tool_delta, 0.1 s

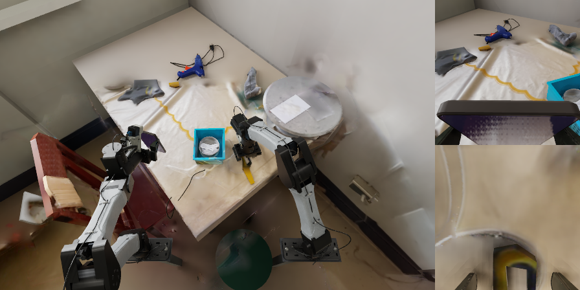R 106 947 485, 1 100 -2, 96 0 28, 66. L -286 743 464, 25 31 92, 96 3 -27, 85. Camera 960, -2 86 50, 100 3 0

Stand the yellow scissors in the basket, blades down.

R502500504499500500460 L500500500500500500485
